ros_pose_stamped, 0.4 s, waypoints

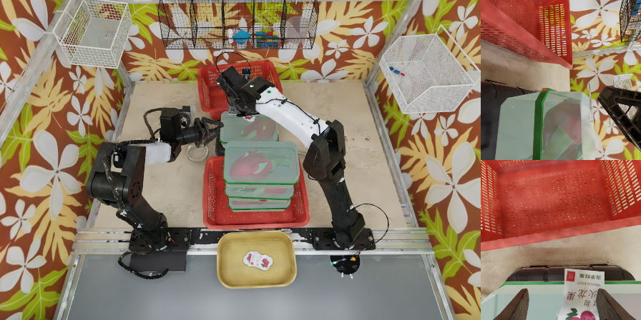R 427 21 188, 59 0 -81, -4 -100 -3, 59. L 365 113 143, 45 -85 -29, -1 -33 95, 44. Camera -185 27 887, 49 1 -87, 0 -100 -1
right_pose: {position: {x: 0.4270, y: 0.0208, z: 0.1876}, orientation: {x: -0.950, y: 0.023, z: -0.311, w: 0.010}}
right_gripper: {position: 0.0585}
left_pose: {position: {x: 0.3647, y: 0.1135, z: 0.1435}, orientation: {x: 0.791, y: 0.131, z: 0.191, w: 0.566}}
left_gripper: {position: 0.0441}

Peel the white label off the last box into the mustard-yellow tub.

right_pose: {position: {x: 0.4515, y: 0.0014, z: 0.1819}, orientation: {x: -0.938, y: 0.057, z: -0.340, w: -0.022}}
right_gripper: {position: 0.0584}
left_pose: {position: {x: 0.3653, y: 0.1148, z: 0.1387}, orientation: {x: 0.796, y: 0.143, z: 0.189, w: 0.557}}
left_gripper: {position: 0.0400}
